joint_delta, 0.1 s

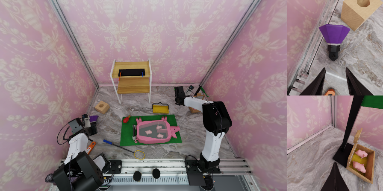R joints 14 118 77 -9 50 43, 501 -321 110, 57 -66 -49, -75 -66 -1, 0. L joints 39 65 28 -21 11 16, 226 449 67, 52 18 -83, 33 -94 0, 49. Camera -51 64 797, 63 0 -77, 0 -100 0

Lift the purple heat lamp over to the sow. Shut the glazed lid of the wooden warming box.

R492514508504518492500 L504520501519507511501
